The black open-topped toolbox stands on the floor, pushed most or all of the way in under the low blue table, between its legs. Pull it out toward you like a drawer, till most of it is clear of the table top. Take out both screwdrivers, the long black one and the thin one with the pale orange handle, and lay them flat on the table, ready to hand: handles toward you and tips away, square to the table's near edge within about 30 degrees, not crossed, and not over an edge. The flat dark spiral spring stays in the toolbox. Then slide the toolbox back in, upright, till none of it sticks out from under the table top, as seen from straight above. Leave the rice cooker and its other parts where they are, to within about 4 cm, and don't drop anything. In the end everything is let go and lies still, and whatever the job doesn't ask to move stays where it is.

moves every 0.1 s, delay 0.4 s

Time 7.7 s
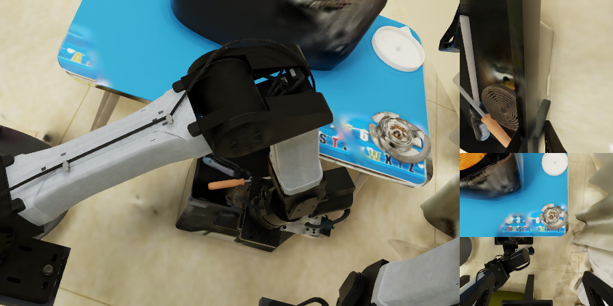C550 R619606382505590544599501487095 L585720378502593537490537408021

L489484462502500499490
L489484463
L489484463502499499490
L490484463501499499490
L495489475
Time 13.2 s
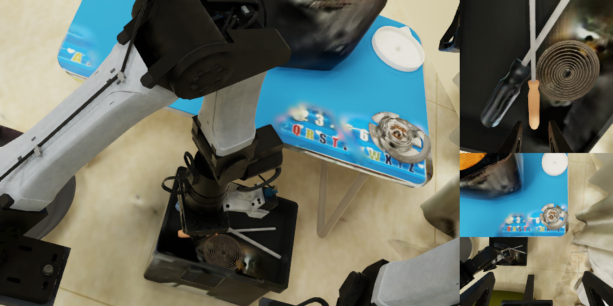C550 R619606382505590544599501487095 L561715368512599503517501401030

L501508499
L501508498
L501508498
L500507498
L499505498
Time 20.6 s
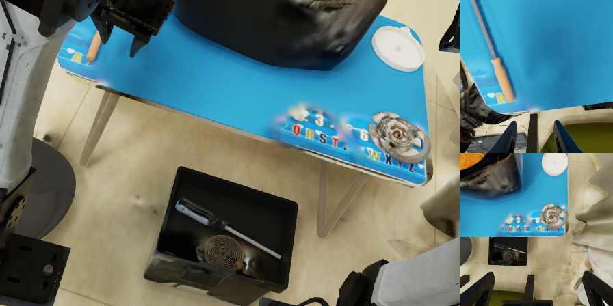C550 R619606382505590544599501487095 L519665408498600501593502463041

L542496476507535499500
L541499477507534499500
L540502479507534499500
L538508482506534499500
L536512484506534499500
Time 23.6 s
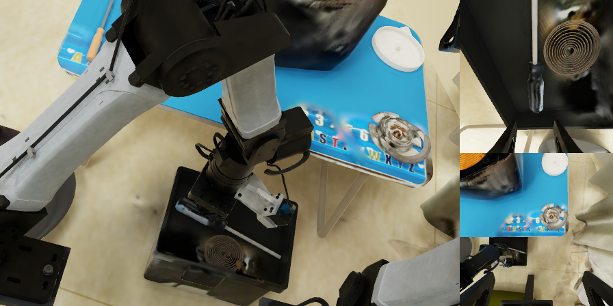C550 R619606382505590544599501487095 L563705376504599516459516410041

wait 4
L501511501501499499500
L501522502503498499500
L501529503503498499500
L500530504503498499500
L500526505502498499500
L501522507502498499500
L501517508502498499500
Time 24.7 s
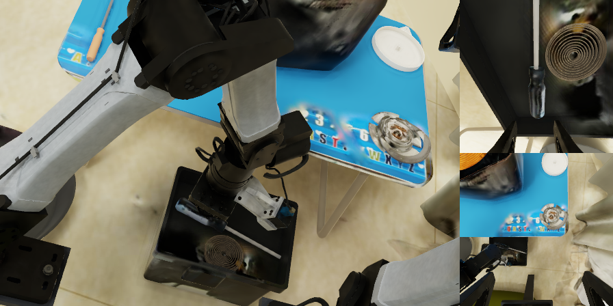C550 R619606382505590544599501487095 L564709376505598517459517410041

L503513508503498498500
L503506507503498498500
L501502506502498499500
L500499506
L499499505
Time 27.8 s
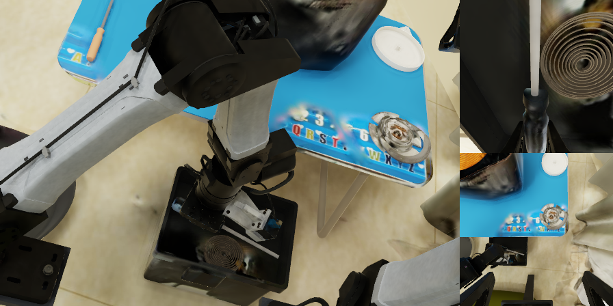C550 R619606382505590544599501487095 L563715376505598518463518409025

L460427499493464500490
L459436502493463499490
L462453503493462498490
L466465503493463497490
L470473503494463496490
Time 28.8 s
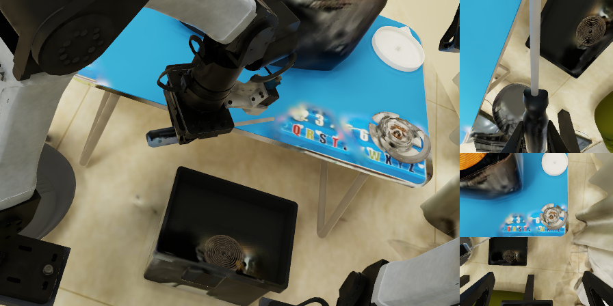C550 R619606382505590544599501487095 L542669380497599510541511409025

L474487515496465494490
L478486517497465494490
L481486533497466494490
L483487550497467494490
L491492565498471495490
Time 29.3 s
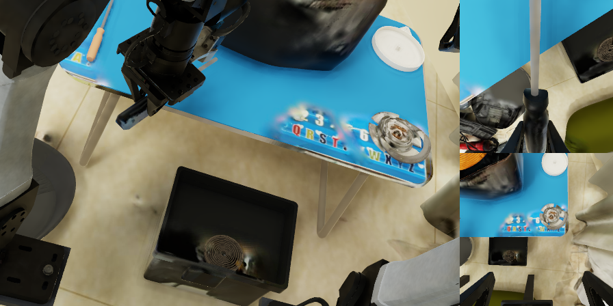C550 R619606382505590544599501487095 L528667387498600503578504438025

L497496567497474496490
L503506551497481497490
L505515536498486497490
L503518515498492498490
L504517510500495497490
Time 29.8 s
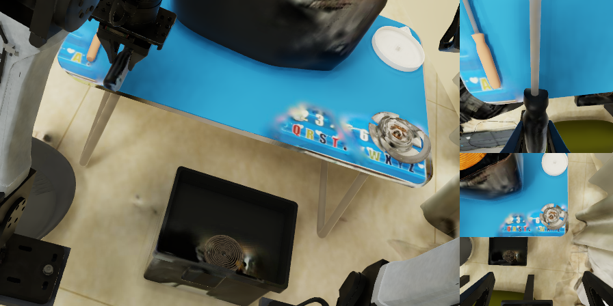C550 R619606382505590544599501487095 L519666406501600499597498476025

L505510509502498497490
L504508508503498497490
L503505504
L502501503
L502501502
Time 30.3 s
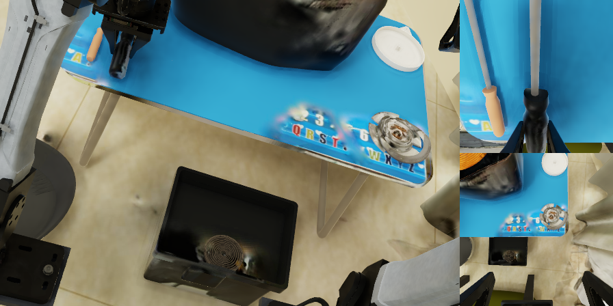C550 R619606382505590544599501487095 L520675417502600496599497490025

L502500501
hold
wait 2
L502501501
L502501501
L502501501
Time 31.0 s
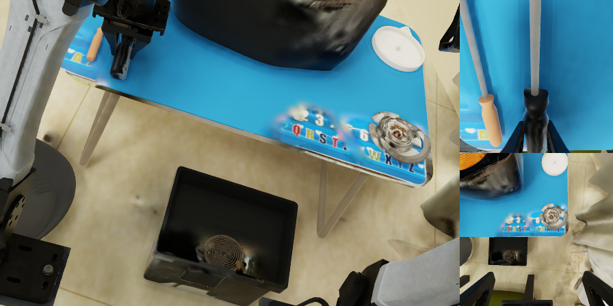C550 R619606382505590544599501487095 L520676418503600497600497491025

L502500501
hold
L502500501
L502500501500500499516
L502500501500500499516
L502500501500500499514
hold
L498499498
L497499497
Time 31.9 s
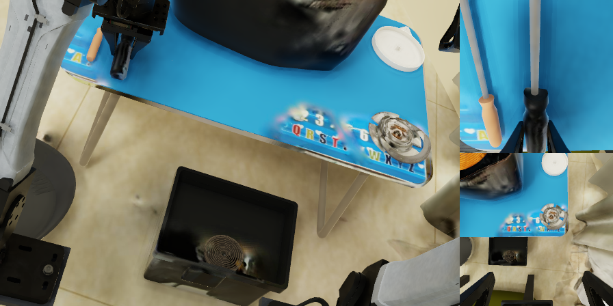C550 R619606382505590544599501487095 L521676418505600497600495492032

L497491498499501502507
L497484498499501502507
L499469495500501502510
L501456493501501501507
L512459469502502501508
L522463447503502501500
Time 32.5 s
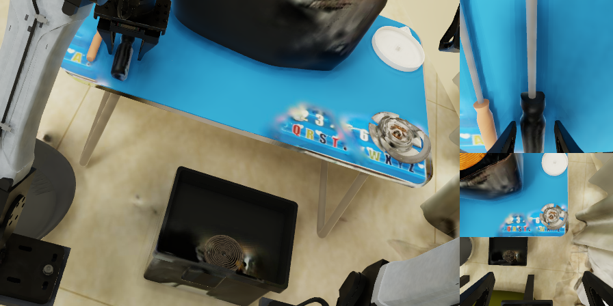C550 R619606382505590544599501487095 L521676418506600497600494492044

L534475429504503501506
L538487426504502501500
L540498433505499502505
L542502441506497501500
L546504445507496500506
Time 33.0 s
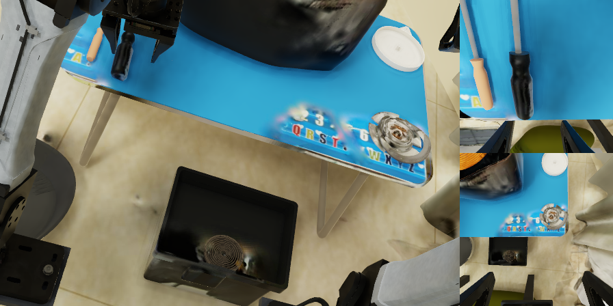C550 R619606382505590544599501487095 L525667407505600496599495490056

L547504447508496499505
L548510449508495499507
L548516452509495499500
L546531458508494499506
L543546462507494500500
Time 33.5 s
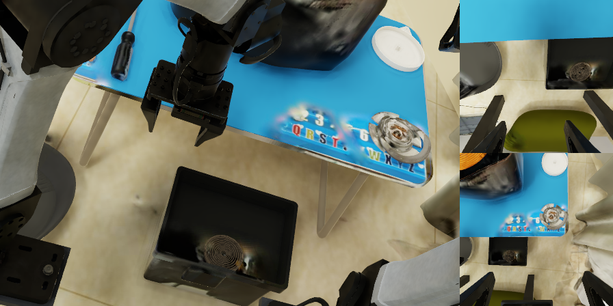C550 R619606382505590544599501487095 L543669376501600495598498481064

L538558472506494500506
L537561480506495499500
L533555488507496497505
L532547493507497495500
L531530499507498493500
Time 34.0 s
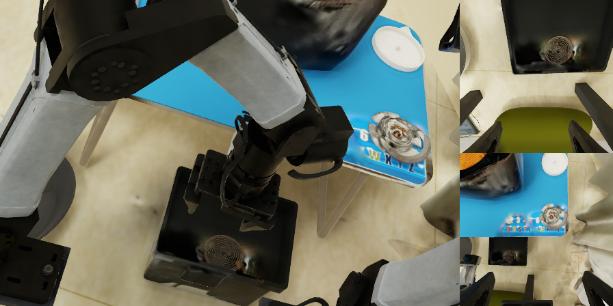C550 R619606382505590544599501487095 L561681352499600499598501479074

L530518502506498493500
L523506505505499494500
L515500505505499496500
L509498505504500497500
L506497504504500498500
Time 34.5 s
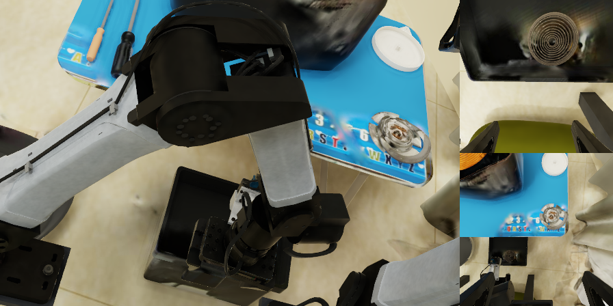C550 R619606382505590544599501487095 L568704344496600501598504481079

L505497504504500499500
L504498504504500499500
L504498503503500499500
L503498503
L503498502
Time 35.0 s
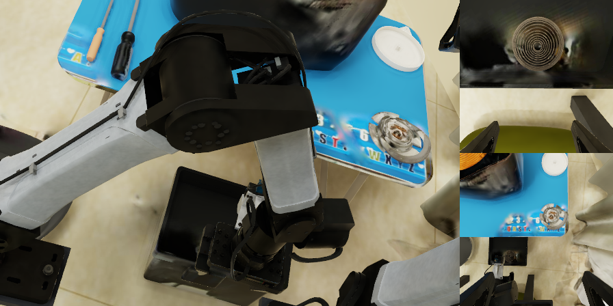C550 R619606382505590544599501487095 L572705345500600502598501482079

L502498501
hold
hold
hold
L500510499500501500500
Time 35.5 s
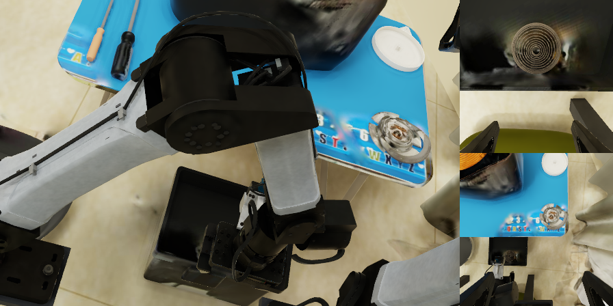C550 R619606382505590544599501487095 L573705346500600505598501482079

L500520499
L499535499
L497545499
L497540499
L499531500
L502524500
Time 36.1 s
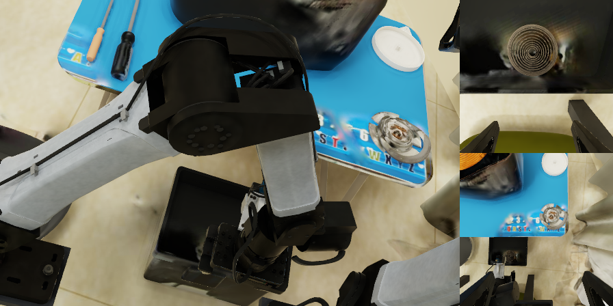C550 R619606382505590544599501487095 L574707346501600506598500482079

L503517504502501498500
L501513508504501499500
L501508515507500499500
L502507521509500499500
L503506530513500499500
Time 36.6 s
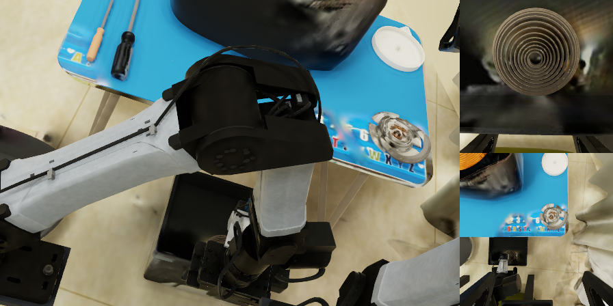C550 R619606382505590544599501487095 L573720346500600505598501482079

L503506539516499499500
L504505552521499498500
L506504563526499497500
L508502572529498496500
L510500578532497495500
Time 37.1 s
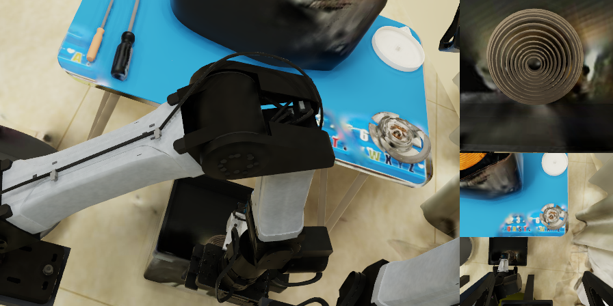C550 R619606382505590544599501487095 L573722346500600508598501482079

L511497579532496495500
L511494578532496495500
L511492576532496495500
L511491574531496495500
L511489573531496495500
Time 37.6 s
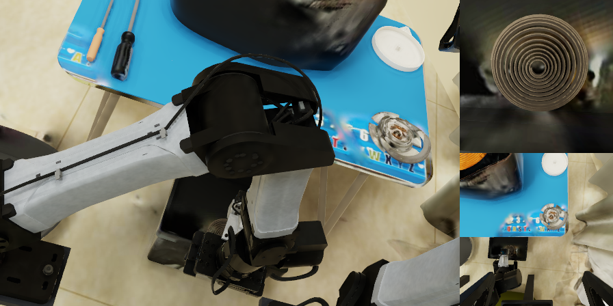C550 R619606382505590544599501487095 L573725357501597524598503481079

L511487573531496494500
L512485574532495494500
L513483575532495493500
L515481575532495492500
L515478574532495491500
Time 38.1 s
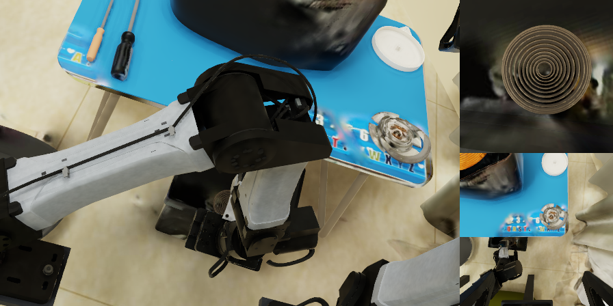C550 R619606382505590544599501487095 L575727374503589545598506483079

L516476573532495491500
L517475571532495491500
L516474571532494490500
L514472570532494490500
L511471557526494490500
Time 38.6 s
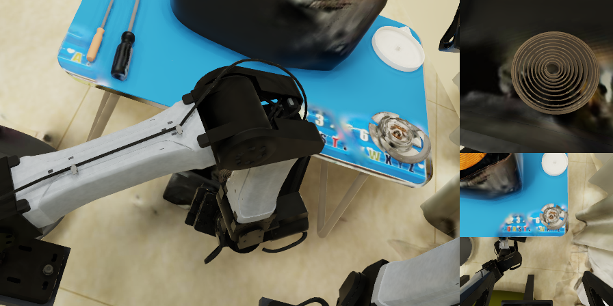C550 R619606382505590544599501487095 L576729390504576565598508485079

L508470543520494491500
L505469532516494492500
L505471527514494492500
L504472512511494492500
L503472498508495492500
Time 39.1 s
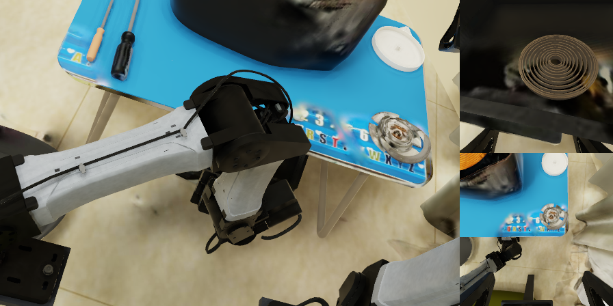C550 R619606382505590544599501487095 L580730405507560580599508486079

L501473483505495492506
L501474469501497492506
L503480458497499494500
L502488464496500496500
L496493463494500499500
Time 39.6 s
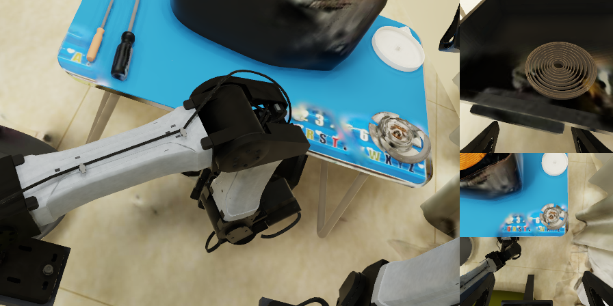C550 R619606382505590544599501487095 L578728406505555583599509488080

L490495461492499500500
L487493455491499501500
L492493463493500501500
L493479459490501501507
L489468456487501502507
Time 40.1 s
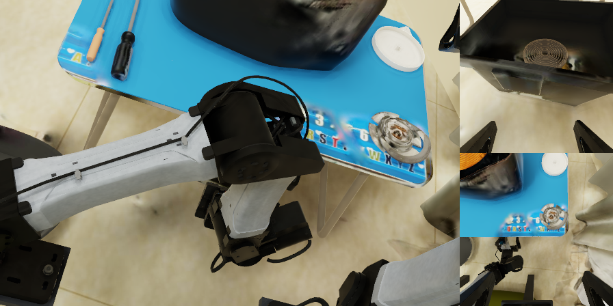C550 R619606382505590544599501487095 L581722395509555583599502488084

L488456460486501502507
L491452466486501501500
L489466474487501503500
L483482479488501506500
L481499484490501508500
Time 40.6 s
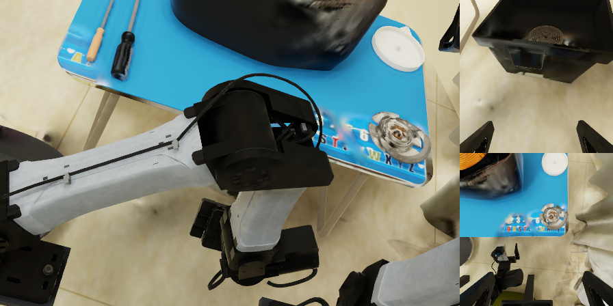C550 R619606382505590544599501487095 L578713380508562578599502488091

L481508486492501508500
L485508488493501506500
L488506489494501504500
L490506490495501503500
L491505490495501503500
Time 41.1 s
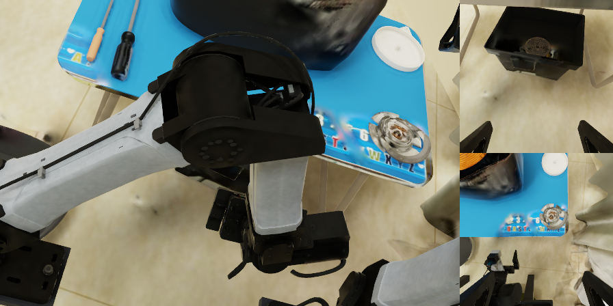C550 R619606382505590544599501487095 L580699375511568573599498488093

L493503492496501502500
L497500495
L500499498
L501499499
hold
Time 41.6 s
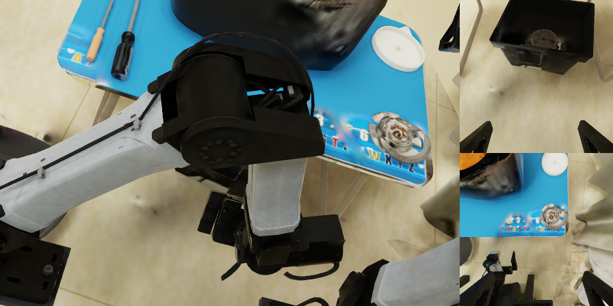C550 R619606382505590544599501487095 L576701373508571570599502487093

hold
hold
hold
hold
hold
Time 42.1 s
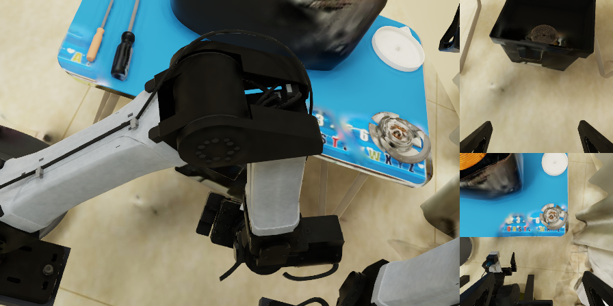C550 R619606382505590544599501487095 L576701372508572569599501487093

hold
hold
hold
hold
hold
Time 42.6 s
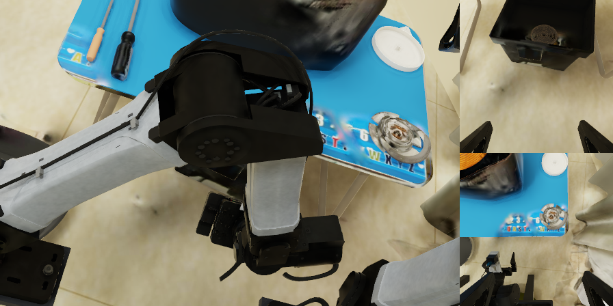C550 R619606382505590544599501487095 L576701372508572569599501487093

hold
hold
hold
hold
hold
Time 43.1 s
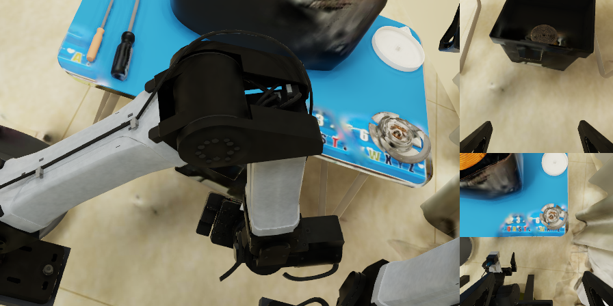C550 R619606382505590544599501487095 L576701372508572569599501487093

done
